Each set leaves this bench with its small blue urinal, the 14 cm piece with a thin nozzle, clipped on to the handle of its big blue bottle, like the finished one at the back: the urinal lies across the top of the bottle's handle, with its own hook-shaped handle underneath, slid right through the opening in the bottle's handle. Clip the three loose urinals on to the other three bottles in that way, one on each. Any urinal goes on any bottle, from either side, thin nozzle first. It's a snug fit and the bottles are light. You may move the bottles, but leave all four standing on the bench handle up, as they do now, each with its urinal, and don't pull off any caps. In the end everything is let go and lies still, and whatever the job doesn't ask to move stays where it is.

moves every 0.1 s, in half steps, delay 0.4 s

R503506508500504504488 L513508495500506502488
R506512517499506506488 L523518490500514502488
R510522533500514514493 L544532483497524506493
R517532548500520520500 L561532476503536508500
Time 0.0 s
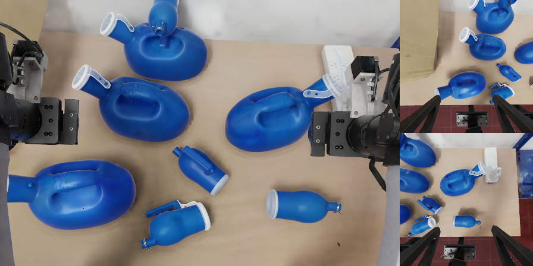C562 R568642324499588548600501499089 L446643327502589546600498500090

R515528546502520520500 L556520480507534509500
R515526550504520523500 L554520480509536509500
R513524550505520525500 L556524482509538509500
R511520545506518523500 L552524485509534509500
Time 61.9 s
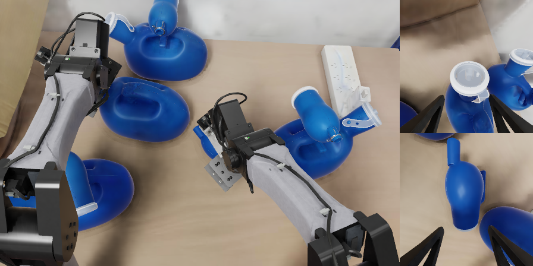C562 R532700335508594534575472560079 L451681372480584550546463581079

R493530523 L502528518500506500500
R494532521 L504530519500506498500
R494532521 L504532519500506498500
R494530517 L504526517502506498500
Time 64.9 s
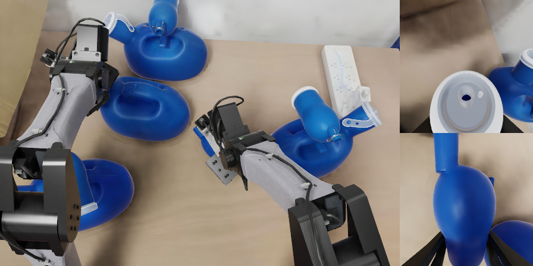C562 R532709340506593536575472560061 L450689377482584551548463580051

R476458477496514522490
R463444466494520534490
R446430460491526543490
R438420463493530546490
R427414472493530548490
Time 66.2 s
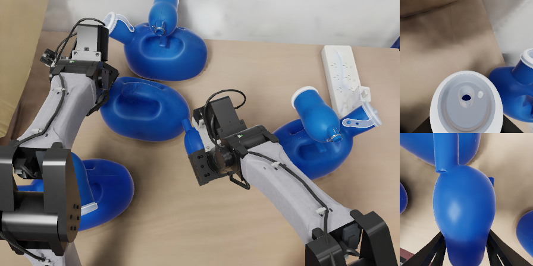C562 R514696330477594525592513537061 L450689376482584550548463580051

R407412500488532551490
R404410510490532551490
R399408519490532553490
R398412529490530553490
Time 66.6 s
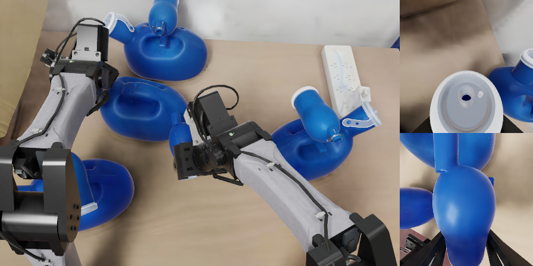C562 R503690328463590521592533521061 L450689376482584550548463580051

R397420537490530553490
R420438532494522542490
R426444534494518538490
R430442535498516534490
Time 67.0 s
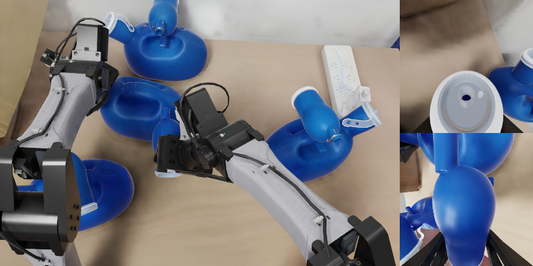C562 R490682329447582521584554501061 L450689376482584550548463580051

R429440539500514534490
R434442535503512530490
R445444528503508526490
R452446531506506523490
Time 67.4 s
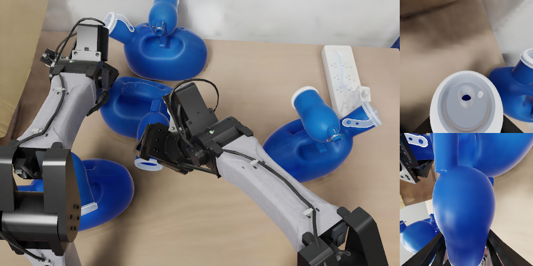C562 R482681332440577522577563488061 L450689376482584550548463580051

R459450530508504521490
R461452530508502521490
R463452530508502519490
R463452530508502519490
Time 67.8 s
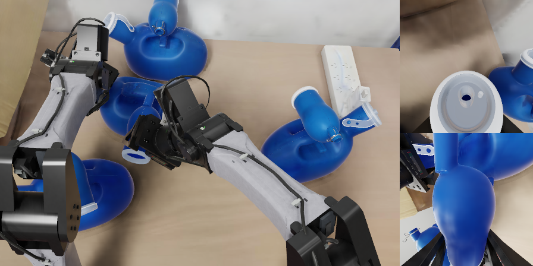C562 R478680334436574522572567482061 L450689376482584550548463580051

R462450532508502519490
R467450529510502517490
R471452527512500515490
R475452525515500514490
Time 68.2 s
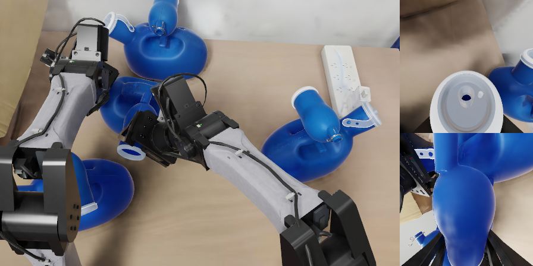C562 R475680336434572522569570479061 L450689376481584550548463580051

R477452524515500514490
R477452524515500512490
R478454522513500511490
R480458520513500511490
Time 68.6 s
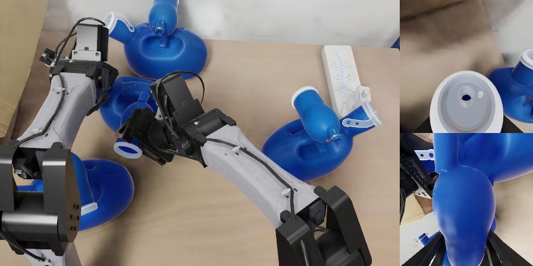C562 R474680337433571522567570477061 L450688377481584550547463580051

R484470514509500507490
R494488503
R498498496
R501504494
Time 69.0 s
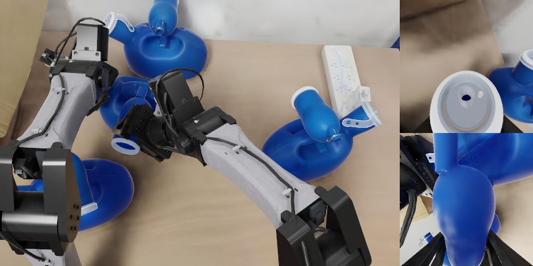C562 R472675340430567525564574481061 L450688377481584550547463580051

R501506494
R502506496
R502506496
R502506496
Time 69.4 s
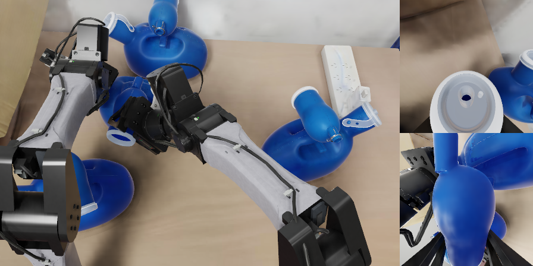C562 R471673341429565527563576482061 L450689377481584550547463580051

R502506496
R502506496
R502504496
R502504498
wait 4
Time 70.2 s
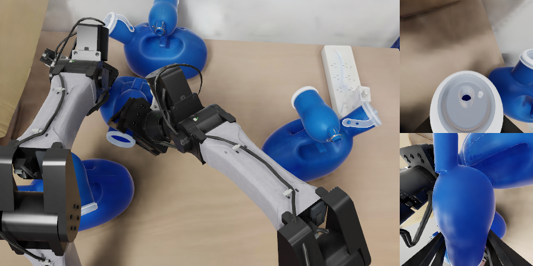C562 R471674340429566526563575482061 L450689377481584550547463580051

hold
R503498506
R507498513502498502490
R509500527
R512500538
R515500548
R519498550
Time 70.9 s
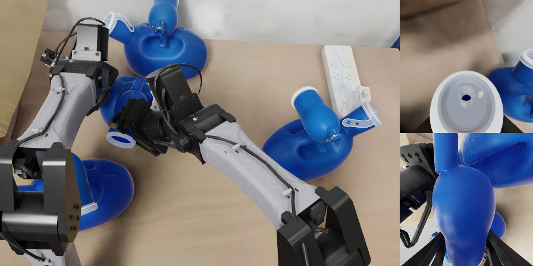C562 R471674340429566526563575481061 L450689377481584550547463580051

R515498546502494502490
R514496542502494502490
R512496536502494500490
R513494532
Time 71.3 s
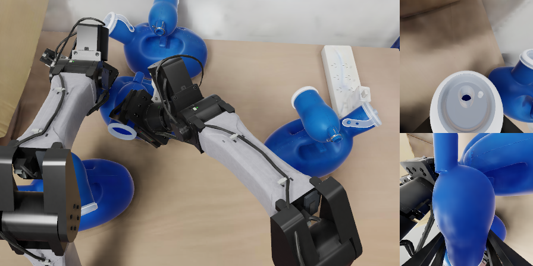C562 R472674348429565526563576481061 L450689377481584550547463580051

R513498530
R515502530
R515502530
R515502530
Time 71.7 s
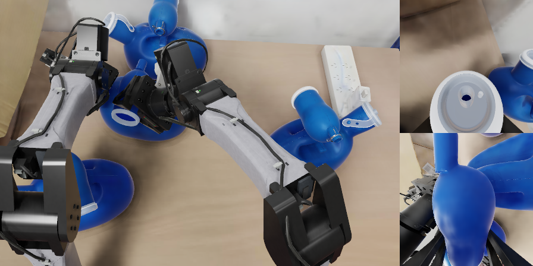C562 R473672354429565526563576483061 L450689377481584550547463580051

R516502524
R516504524
R516504524
R515504526
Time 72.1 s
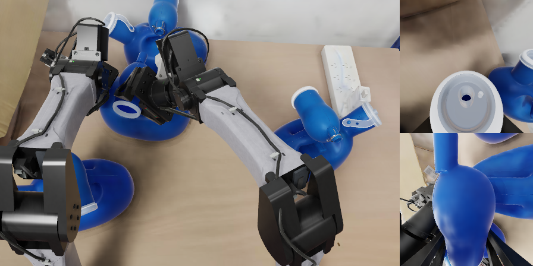C562 R473672358428565525563576482061 L450689377481584550547463580051

R514504522
R514504520
R514502518
R513502513
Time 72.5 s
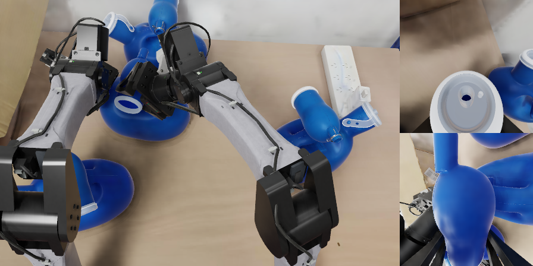C562 R474672360428565525563576483061 L450689377481584550547463580051

R513504511
R511504509
R511502509
R511502509
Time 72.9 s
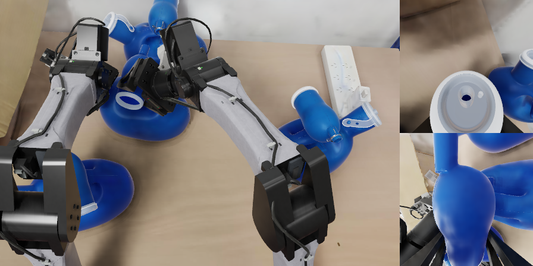C562 R474672362429565525563576483061 L450689377481584550547463580051

R511502509
R511502507
R509502507
R507502507
R506502505
